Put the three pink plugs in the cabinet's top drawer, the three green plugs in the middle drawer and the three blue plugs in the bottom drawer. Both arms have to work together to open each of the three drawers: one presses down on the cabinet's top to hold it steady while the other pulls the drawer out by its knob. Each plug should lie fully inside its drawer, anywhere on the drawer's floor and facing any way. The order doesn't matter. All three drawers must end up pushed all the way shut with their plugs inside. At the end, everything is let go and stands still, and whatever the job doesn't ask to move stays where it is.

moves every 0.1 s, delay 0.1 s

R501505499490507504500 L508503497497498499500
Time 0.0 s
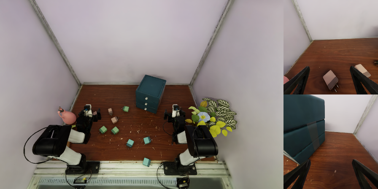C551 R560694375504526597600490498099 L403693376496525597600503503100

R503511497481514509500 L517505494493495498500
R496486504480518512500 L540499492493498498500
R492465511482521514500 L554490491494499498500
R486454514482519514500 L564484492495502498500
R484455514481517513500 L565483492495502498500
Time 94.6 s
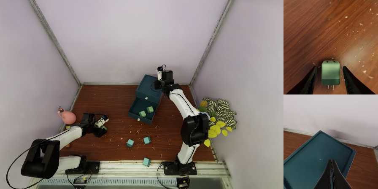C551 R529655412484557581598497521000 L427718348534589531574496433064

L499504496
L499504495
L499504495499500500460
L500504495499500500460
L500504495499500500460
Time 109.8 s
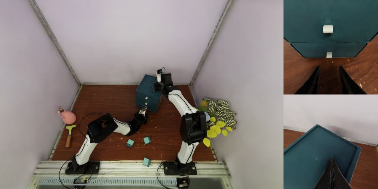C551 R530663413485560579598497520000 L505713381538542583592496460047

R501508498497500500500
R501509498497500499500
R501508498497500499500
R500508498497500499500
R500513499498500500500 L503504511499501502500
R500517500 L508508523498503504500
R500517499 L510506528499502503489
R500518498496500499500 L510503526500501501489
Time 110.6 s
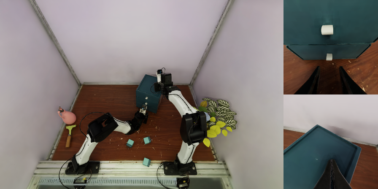C551 R530663413485559580598497520000 L506713385538543582591497459044

R501518498495500499500 L507500512500500500494
R501518498495500499500 L507497504501499498500
R501518498495500499500 L505497501
R500518498495500499500 L505498501
R500518498495500499500 L505497501501499498464
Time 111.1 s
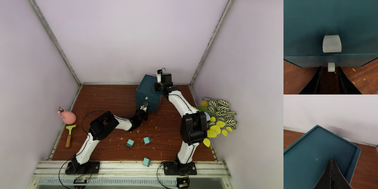C551 R530663413485558580598497520000 L507713389538543582591497459036

R500518498495500499500 L505498501501499498464
R501518498495500499500 L504497501501499499485
R501518498495500499500 L504497502501499499485
R501518498495500499500 L503498502501499499485
R500518498495500499500 L502498502
R500518498495500499500 L502498502
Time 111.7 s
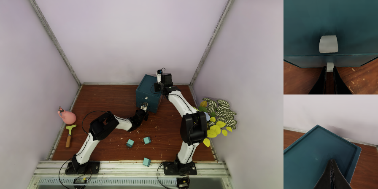C551 R530663413485558580598497520000 L507713389538543582591497459016

R500518498495500499500 L502497503501499498490
R500518498495500499500 L502496502
R500518498495500499500 L498492494502498496490
R500518498495500499500 L495488486503497494490
R501517498495500499500 L486488472503496493490
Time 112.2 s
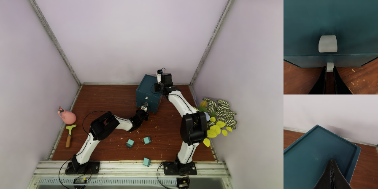C551 R530663413486558580598497520000 L507713389537543583592497460016

R500518498495500499500 L478489459503496493490
R500518498495500499500 L474490449501496494490
R500518498495499499500 L474490449500496494490
R501518498495500499500 L473491449500496494490
R500518498495500499500 L473491449499496495490
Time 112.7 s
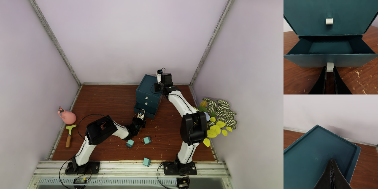C551 R530663413486558580598497520000 L501713373537540584592498461016

R500518498495499499500 L473492450499497495490
R500518498495500499500 L474493451499497495490
R500518498495499499500 L479495462499498496490
R499518498495499499500 L483496472498499497490
R500518498495500499500 L490497485498500498490
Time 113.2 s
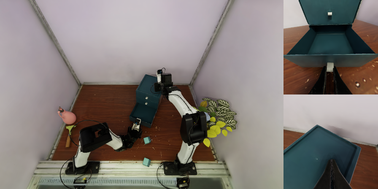C551 R530663413486558580598497520000 L493713354536541584592498461016

R499518498495499499500 L493499491498501499490
R499518498495499499500 L494499494
R500518498495499499500 L494499494
R500520496494499499500 L493499494498501499531
R500523494493499498500 L492500494497500500531
R500512489490498498500 L482506481494498504524
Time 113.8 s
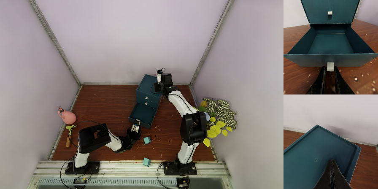C551 R530663413486558580598497520000 L492714352536541584592497461033

R500502485487498497500 L475511469492498508500
R493485471485490496500 L466509449481500514500
R483466463487482496500 L459506438470501519500
R475461451491473496500 L457491436465501520500
R470454445496466497500 L454488435461500521500
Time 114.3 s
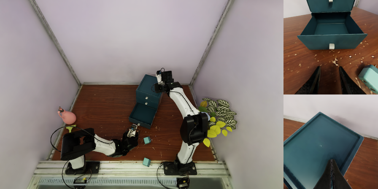C551 R529663403484575564596497528000 L485711338534557574592497460045

R468457442503462498500 L458488437461501522500
R467460440506460500500 L461487438462502521500
R469466443511459501500 L472495452470502517520
R471470449514459503500 L483503466477502513520
R472478454517458504500 L490520486487503509510
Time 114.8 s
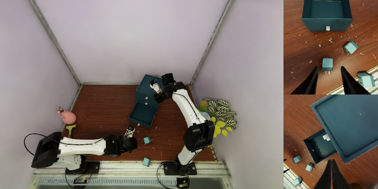C551 R522665374467588535577503564000 L480701320528584546591491460060

R472481459520458506500 L497530500495504506500
R473487463522458508540 L496526503499503506500
R474490466523458509540 L492518502500502506500
R474495473526458512540 L493506501500501504500
R474499478528458514526 L494504501500501504500
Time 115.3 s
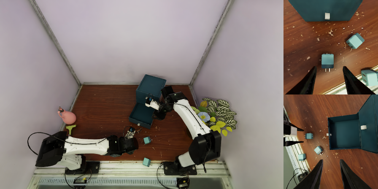C551 R518675346455589510540509591043 L479707318525588540591493460065

R476506482528458516518 L494504501500501504500
R477510487529459518506 L493504501500501504500
R479518491527461520500 L493504501500502504500
R481526494525463521500 L494504501500501504500
R481527504524470520500 L494504501500501504500
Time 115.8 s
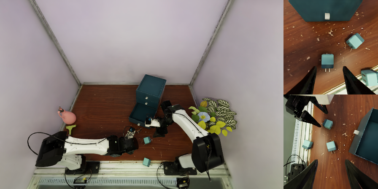C551 R518692325447584487495512599064 L479707318525588540591493460065

R481529513522477519500 L494504501500501504500
R479525520520487514500 L495503501500501503500
R478521523517494510500 L496503500
R478506531519497510500 L497502499
R479496536519499510500 L498502499
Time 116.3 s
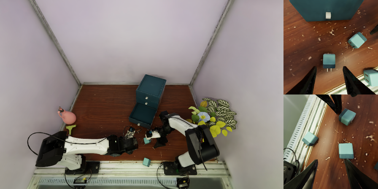C551 R518709314446580472473515595064 L478707318523589540591495459065

R481489539519500510500
R482488537518500510500
R482488535517500510500
R482487535517500510500
R483488533516500509500
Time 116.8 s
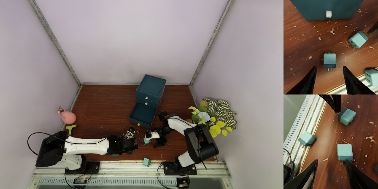C551 R517710315445580475473511596064 L478708318522589540591496459065

R485488529514500508500
R489491523512500506500
R493494515509500504500
R496496510506500502500
R498498505503500501500
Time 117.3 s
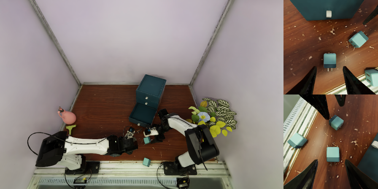C551 R513707322440578484472498596064 L478708318522589540591496459065

R500500502
hold
hold
hold
R494511503501501500500
R488521506503503501500
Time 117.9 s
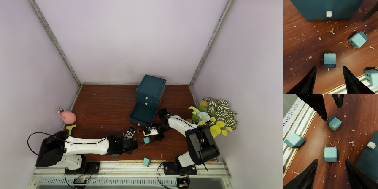C551 R513707323439578486472496596064 L478708318522589540591496459065

R486532502
R489539496499502499500
R493535494497501498500
R496529494497501498500
R500519495498500499500
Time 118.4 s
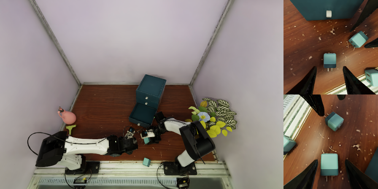C551 R508716323438577486473495596064 L478708318522589540591496459065

R503512494
R504508494
R504507493
R504507493498499498460
R504507493498499498460
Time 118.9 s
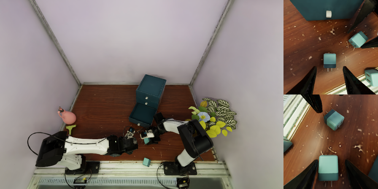C551 R507718323438577487473495596055 L478708318522589540591496459065

R504507493498499498460
R504508493498499498461
R504507493498500498461
R504507493498500498461
R505507494498500498490
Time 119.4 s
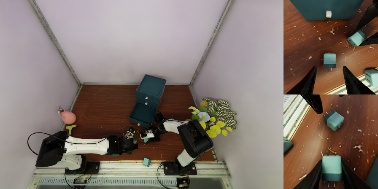C551 R507718323437577487473495596040 L478708318522589540591496459065

R505507495498500497490
R506507496499500496490
R506507496499500496490
R507508493497499496490
R508508490496499495490
R514495488494499495490
R519482487492500494490
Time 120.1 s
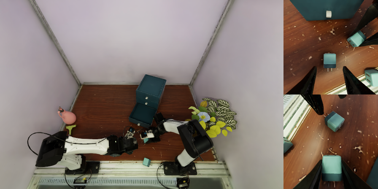C551 R507718322436576486472494596040 L478708318522589540591496459065

R523462500493510492490
R520442521498520493490
R505430549508531497490
R494430563513540501490
R489442566512545502490
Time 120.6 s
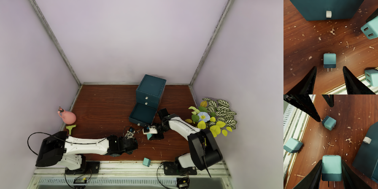C551 R512704326440580496489498599040 L478708318522589540591496459065

R488450569512549503490
R485457573512549503490
R484460577513550504490
R483461580515550504490
R483464581515550504490
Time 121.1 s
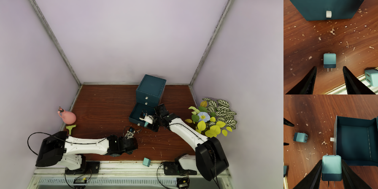C551 R508695345452582530539489592040 L478708318522589540591496459065

R484468580515549504490
R485469580516548504490
R485474578515546503490
R484479576514543502490
R483482571514536503490
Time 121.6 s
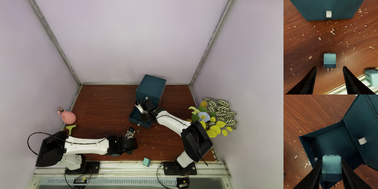C551 R501696367480583553576479561040 L478708318522589540591496459065

R482485565514530504490
R488492545511519505490
R491497529510509506490
R494491519509504506490
R494484518510503506490
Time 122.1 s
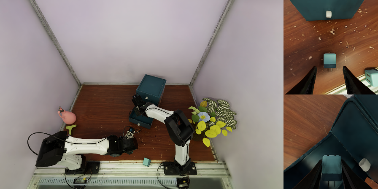C551 R497702381496581559588475541040 L478708318522589540591496459065

R493481519509503506490
R494481518509503505490
R495482517508503505490
R495482516508503505490
R495483515507503504490
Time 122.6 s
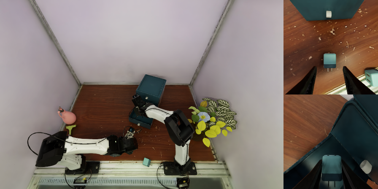C551 R496702382494579560588476540040 L478708318522589540591496459065

R496485512506502503490
R496488509504502503490
R497491506503501502490
R498495503
R500498501
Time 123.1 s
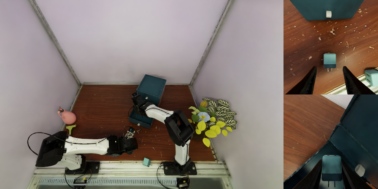C551 R494698386493576565590476537040 L478708318522589540591496459065

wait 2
R501497499
R501494499499500499490
R500493501500500500490
R498494502501500501490
R498512502502500502490
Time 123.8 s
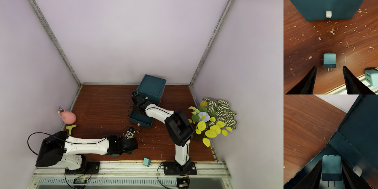C551 R494696387492575566590477537040 L478708318522589540591496459065

R497527503503500502490
R499545501501500501490
R503560497
R505553494497500498490
R505539493497500498490
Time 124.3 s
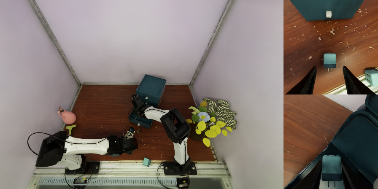C551 R493708387492574567590477536040 L478708318522589540591496459065

R502518495 L502499501
R502507496499500500490 L504498501501501498500
R504507495 L508508504500502497500
R505508494 L512518507500503496500
R506509492497499498514 L510527509500502498500
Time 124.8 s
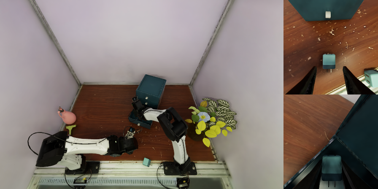C551 R493713387492574566590477536040 L478709319524588541591495459065

R506511491496499497511 L508530510
R508499489495499496510 L506524508499502498500
R509487486494499496500 L505519506499501498500
R509471487495499496500 L505508503
R506453491497499498500 L504502500499500499500
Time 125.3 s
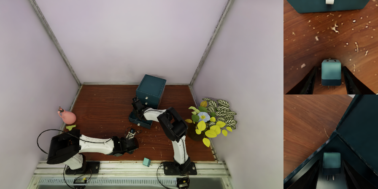C551 R495713386495577564590476537051 L478720322521589541591497459065

R503445493500499500500 L503498500
R502449491500499501500 L502498500
R509469465496497501500 L502498500499500499460
R515486443492496501500 L502498500499501499460
R524497421489494501500 L502498500499500499460
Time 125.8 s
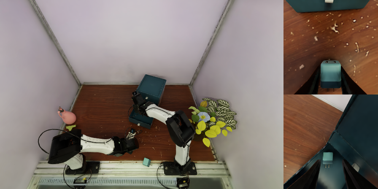C551 R495694384492575566590477536051 L478720322521589541591497459043

R526503411488492501500 L502498500499500499460
R530507409487491500500 L502498500499500499460
R532509410487490500500 L502499499499501499460
R535513410485489499500 L500499499499500500490
R538517408484489499500 L498500498499500501490
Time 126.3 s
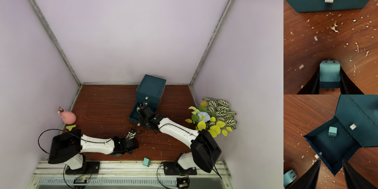C551 R505691353484579559587483546051 L478720322521589541591497459041

R540522408482488498500 L495489495499501503490
R542525408481486497500 L493477491499503504490
R542528412481485497500 L504461499499514503490
R542529414481484496500 L518449508499524501490
R534528430484485496500 L532450523500532499490
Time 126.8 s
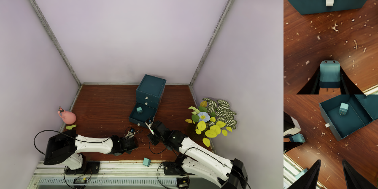C551 R517692323472584547579492561051 L478714321521590538589499454041

R526525446487487496500 L536456535501536500490
R517520469491492496500 L535466539501538500490
R510516485495496496500 L537472540501539501490
R506513491496497496500 L537480539499539502490
R505512492496497496500 L538483538499539501490
